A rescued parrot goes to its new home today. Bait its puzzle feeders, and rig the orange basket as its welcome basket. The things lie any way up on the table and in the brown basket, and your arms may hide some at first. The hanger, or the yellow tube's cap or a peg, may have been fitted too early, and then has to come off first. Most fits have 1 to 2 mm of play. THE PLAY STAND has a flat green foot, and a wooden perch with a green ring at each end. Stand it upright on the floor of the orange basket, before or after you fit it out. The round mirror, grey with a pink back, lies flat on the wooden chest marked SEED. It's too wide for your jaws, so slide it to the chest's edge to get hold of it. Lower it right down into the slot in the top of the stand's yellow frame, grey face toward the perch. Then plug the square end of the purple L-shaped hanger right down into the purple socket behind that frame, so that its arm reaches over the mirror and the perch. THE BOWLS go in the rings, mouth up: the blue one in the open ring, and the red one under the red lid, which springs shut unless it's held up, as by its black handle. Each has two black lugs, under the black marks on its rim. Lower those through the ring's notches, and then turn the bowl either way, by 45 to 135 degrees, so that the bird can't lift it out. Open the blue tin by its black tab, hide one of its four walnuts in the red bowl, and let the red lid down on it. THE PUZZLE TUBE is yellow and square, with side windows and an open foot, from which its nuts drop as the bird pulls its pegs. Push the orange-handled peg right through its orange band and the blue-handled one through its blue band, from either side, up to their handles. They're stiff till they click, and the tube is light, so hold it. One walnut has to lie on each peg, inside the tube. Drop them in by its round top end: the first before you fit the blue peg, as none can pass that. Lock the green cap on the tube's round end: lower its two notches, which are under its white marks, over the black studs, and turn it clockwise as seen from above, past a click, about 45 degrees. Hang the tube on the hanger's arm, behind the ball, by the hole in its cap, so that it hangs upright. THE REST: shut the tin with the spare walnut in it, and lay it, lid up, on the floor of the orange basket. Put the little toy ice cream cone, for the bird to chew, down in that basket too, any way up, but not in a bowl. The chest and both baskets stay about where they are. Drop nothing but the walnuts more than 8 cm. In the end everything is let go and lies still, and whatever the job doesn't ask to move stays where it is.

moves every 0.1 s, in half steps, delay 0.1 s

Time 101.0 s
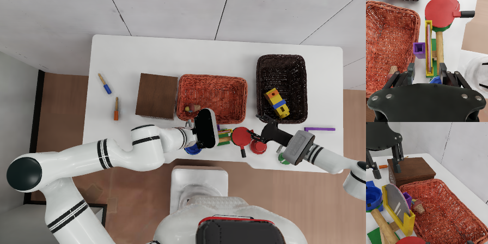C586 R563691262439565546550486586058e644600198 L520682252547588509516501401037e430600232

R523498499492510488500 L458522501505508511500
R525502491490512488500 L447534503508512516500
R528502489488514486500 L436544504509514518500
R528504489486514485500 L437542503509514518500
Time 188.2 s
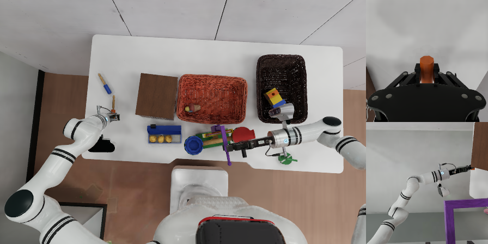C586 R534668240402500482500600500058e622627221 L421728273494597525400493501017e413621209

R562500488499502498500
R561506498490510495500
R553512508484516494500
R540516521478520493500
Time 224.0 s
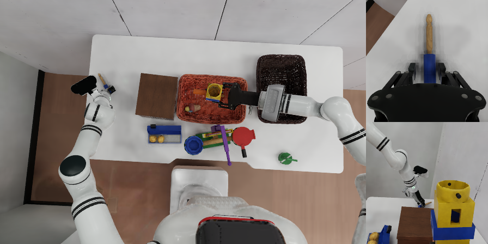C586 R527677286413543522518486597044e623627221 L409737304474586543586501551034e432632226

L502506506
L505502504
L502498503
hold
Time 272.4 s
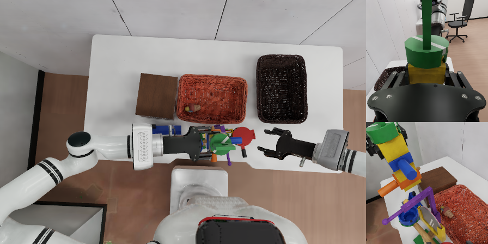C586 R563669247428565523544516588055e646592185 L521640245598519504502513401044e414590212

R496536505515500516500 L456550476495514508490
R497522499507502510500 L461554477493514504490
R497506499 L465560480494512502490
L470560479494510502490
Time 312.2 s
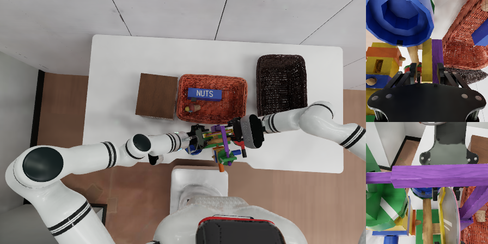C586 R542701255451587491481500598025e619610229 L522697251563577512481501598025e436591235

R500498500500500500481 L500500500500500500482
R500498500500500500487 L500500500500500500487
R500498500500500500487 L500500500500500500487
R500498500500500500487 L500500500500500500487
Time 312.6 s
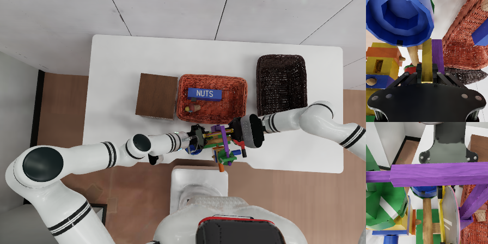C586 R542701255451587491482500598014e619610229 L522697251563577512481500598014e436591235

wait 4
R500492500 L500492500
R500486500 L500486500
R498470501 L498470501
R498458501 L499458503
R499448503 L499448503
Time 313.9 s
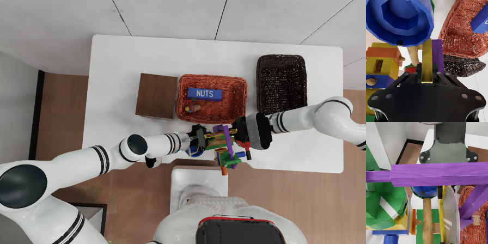C586 R542687254451587490482501598014e620601228 L522682250563577511481501598014e439576230

R502436518501504502490 L503436519502504499490
R506444532503508501490 L504444536504508499490
R508452542503510501490 L507452548504508499490
R512468554504512499490 L512468562504512499490
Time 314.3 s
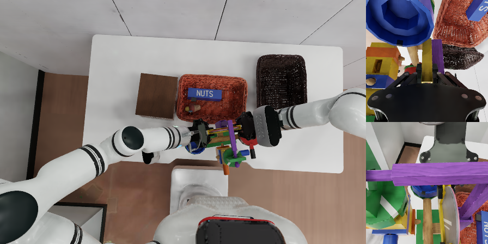C586 R543675258451587492485500599014e620595227 L522671255563577509484501599014e443566226

R516482561504514499490 L514480569504514499490
R512492552503512501490 L512490559503512501490
R510500537500508500490 L508498542501508502490
R508502531500508500490 L509500535501508502490
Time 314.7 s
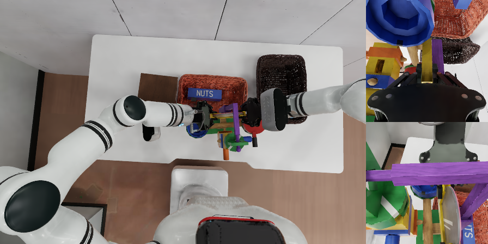C586 R545672268450587498493498600014e619594228 L524667266564576506492498600014e449567229

R509502532502508499490 L507500536503508501490
R508502531502508499490 L506500534502508499490
R506504527502508499490 L506502532502506499490
R506504527502506499490 L508502531500506500490
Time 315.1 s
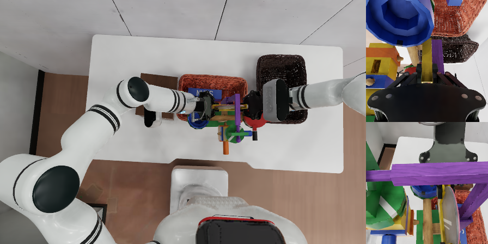C586 R546672274450587501498497600014e617595229 L526667274564577503498497600014e453571233

R507504529500506500490 L506502532500506500490
R507506529500506500490 L506504532502506499490
R505508523500506500490 L506506527502506499490
R506508520502506499490 L505504523501506502490
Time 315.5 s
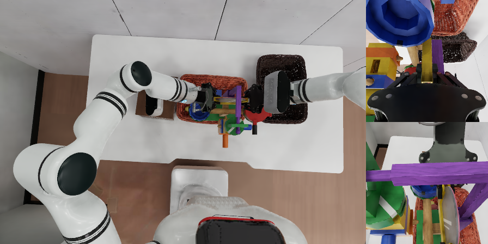C586 R548672280450587504502497600014e615596230 L527668280564577501502497600014e456576237

R504506517 L503502519
R503506515500504500490 L503504515500504500490e504520509
R503506512 L503504515
R503508512500504500490 L503504512
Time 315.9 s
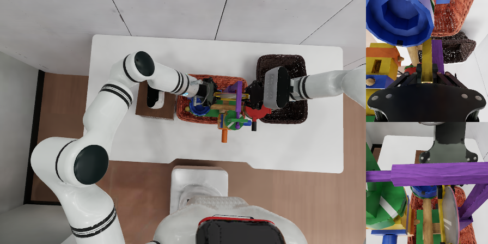C586 R548674283451587506505497600014e614597231 L528669284564577499505497600014e459581239

R503508512 L504504514502502499490
R503506512 L502502513
R501504509 L501500509
hold
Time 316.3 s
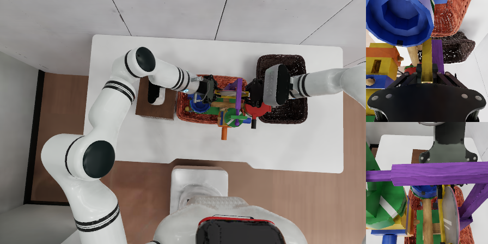C586 R549675285451587506507496600014e613598232 L528670286564577499506496600014e460584241

hold
L501496502
L501496502
L501496502
L501496502
L501496502
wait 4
R502506499 L503504501
R502512499 L503508501500502500490
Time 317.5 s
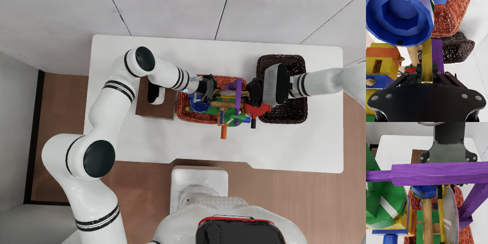C586 R549675285450587507507496600014e613598232 L528670286564577499506496600014e460584241

R502522499501502502490 L503520501
R502532496 L503528498498500501490
R502540496 L504538495
R502546499 L503544498
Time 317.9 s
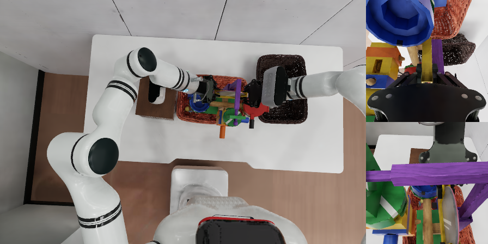C586 R549679285450586508508496600014e614600232 L528674286563577499507496600014e461587242

R502546499 L502546499
R503544498 L503544498
R503540498 L503538498
R502536499 L502536499
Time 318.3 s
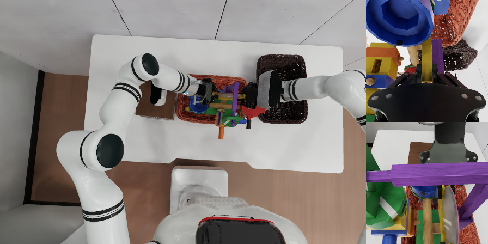C586 R549687285450586508508496600014e614605232 L528682286563577499507496600014e461592243

R502534499 L502534499
R502534499 L502532499
R502522499 L502520499
R503516501 L503516501
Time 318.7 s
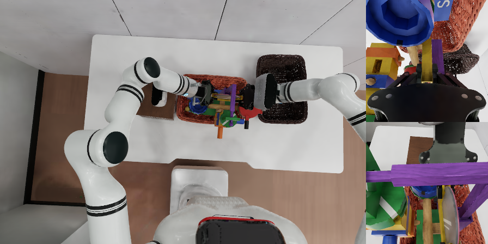C586 R549692285450586508508496600014e613608232 L528688286563577499507496600014e462596244

R504514502 L504514502
R503514505 L503512505
R503508508 L503508508
R503506508 L503506508
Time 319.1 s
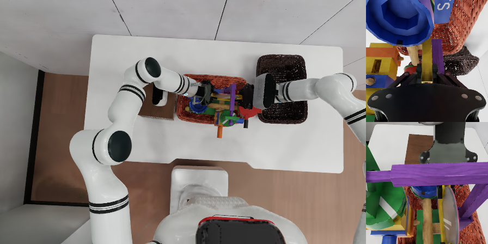C586 R549695286449586508508496600014e612610233 L528690288563577499507496600014e463599244

R502506506 L503506505
R501508502 L503508501
R502510496 L502510496
R501512494 L501512494
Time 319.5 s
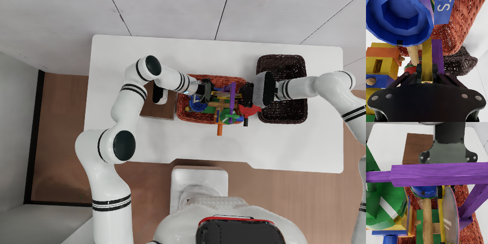C586 R549695288450586508508496600014e610611233 L528691289563577499507496600014e464601244

R500514493 L501514494
R501510494 L503510493
R503506493 L503506493
R502502496 L502504496
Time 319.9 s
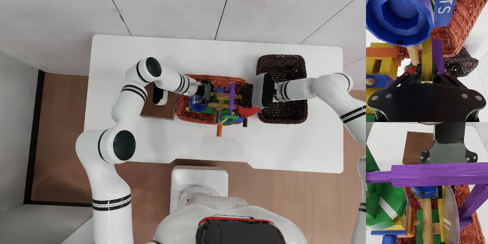C586 R549697287450586508508495600014e611612233 L528692289563577499507495600014e464602244

R502502496 L502502496
R502502496 L502502496
R502502496 L502504496
R502502496 L502504496
R502502496 L502502496
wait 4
R499502498498500501514 L500502500498500501514
R499502498498500501513 L500502500498500501513
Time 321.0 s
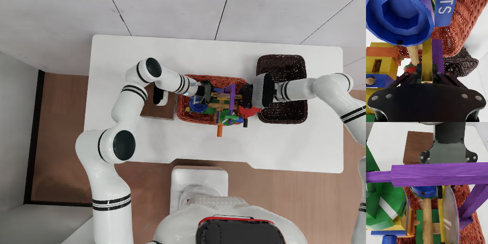C586 R549697287450586508508496600014e611612233 L529692288564577499506497600014e464602244

R497500499500500500511 L497502499501502502510
R496498505 L492504503
R499498506 L493502504
R499496506 L495500503
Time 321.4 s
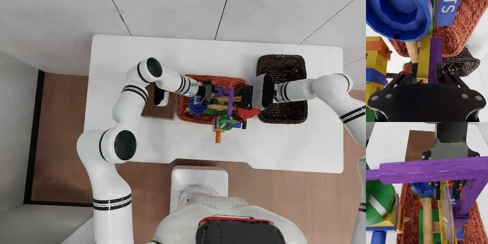C586 R549698286450586507508497600025e611612233 L529693288564577498507497600025e464603244

R498498504 L498500501
hold
hold
hold
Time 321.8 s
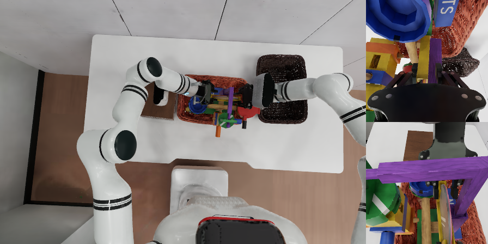C586 R549698287450586507508496600025e611612233 L529693288563577498507497600025e464603244

hold
hold
hold
hold
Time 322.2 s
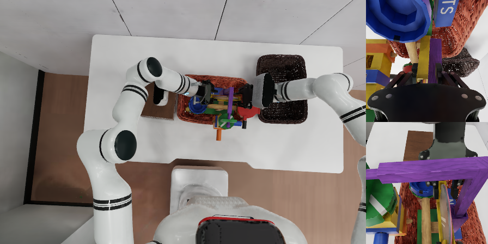C586 R549698287450586507508496600025e610612233 L529693288563577498507497600025e464603244

hold
hold
hold
hold
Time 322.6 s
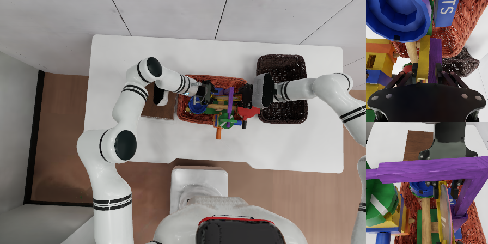C586 R549698287450586507508496600025e610612233 L529693288563577498507497600025e464602244

hold
hold
hold
hold
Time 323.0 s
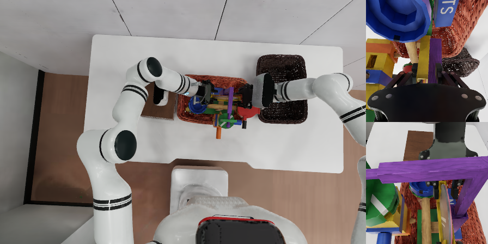C586 R549698287450586507508496600025e610612233 L529693288563577498507497600025e464602244

hold
hold
hold
hold
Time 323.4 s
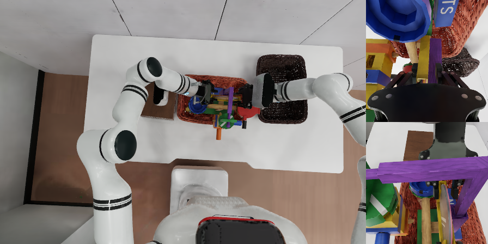C586 R549698287450586507508496600025e610612233 L529693288563577498507497600025e464602244

hold
hold
hold
hold
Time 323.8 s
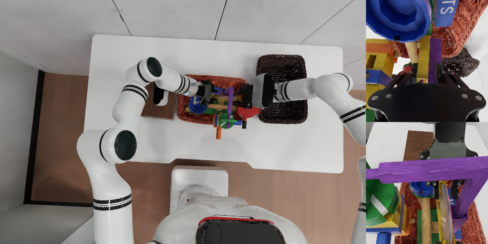C586 R549698287450586507508496600025e610612233 L529693288563577498507497600025e464602244

hold
R500500500500500500513 L500500500500500500513
R500500500500500500513 L500500500500500500513
R500500500500500500509 L500500500500500500508
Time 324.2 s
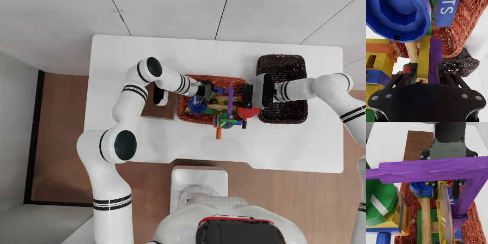C586 R549698287450586507508496600029e610612233 L529693288563577498507497600029e464602244

hold
hold
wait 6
R503492498 L497492499
R508484497 L496484498
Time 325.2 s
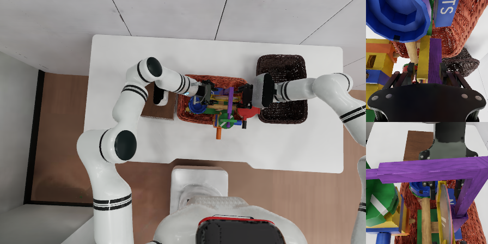C586 R549698287450586507508496600038e611612233 L529692288563577498507497600037e464602244

R519472497 L493470497
R529466498 L491460497
R536458496 L486450500
R538454496 L484446501
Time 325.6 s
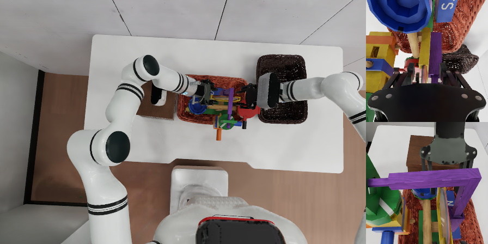C586 R551692285449586507507496600038e614608232 L527686287563577498507497600037e462596244

R546454497 L477444501
R551456498 L471446500
R558460498 L458452501
R563462497 L451456501
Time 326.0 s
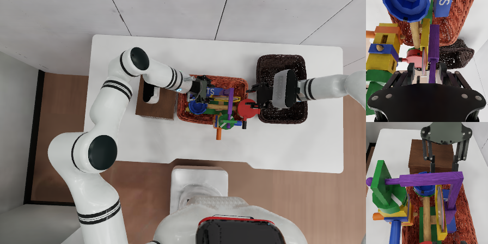C586 R558682284449586507507496600038e618603229 L522676287563577498507497600037e458589242

R552474499 L458470501
R538484499 L471482500
R525490498 L478490500
R523492499 L483492499
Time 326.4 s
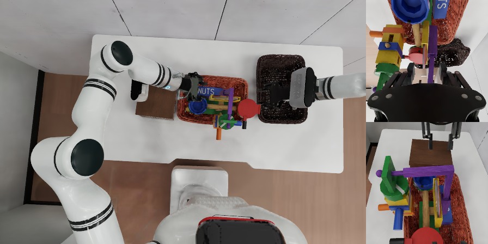C586 R566677284449586507507496600038e621600227 L516670287563577498507497600037e455585240

R522494500 L484494501
R522494500 L484494501
R522494500 L484494501
R521494499 L486494500
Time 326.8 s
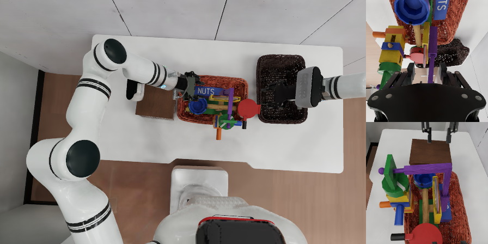C586 R569676284449586507507496600038e622600226 L513668287563577498507497600037e453584240

R516498499 L490498499
R510500501 L493502500
R507502500 L497504499
R506502498
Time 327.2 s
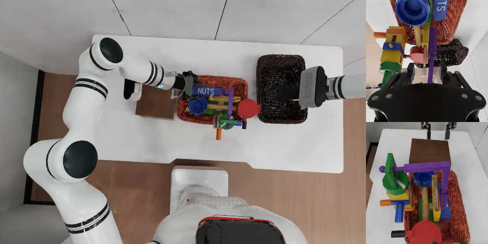C586 R570675284449586507508496600038e623599226 L512667287563577498507497600037e453584239

R506502498
R507500500
R506500501
R504502502
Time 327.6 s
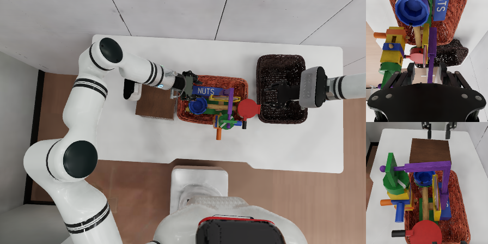C586 R570675284449586507507496600038e623599226 L512667288563577498507497600037e453584239

hold
hold
hold
hold
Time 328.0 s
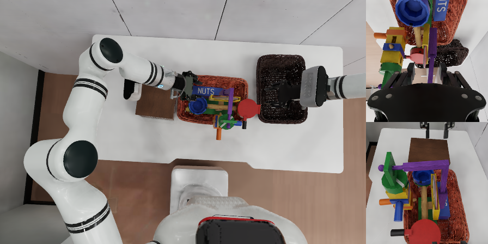C586 R571675284450586508508496600038e623599226 L512667287563577498507497600037e453584240

hold
hold
hold
hold
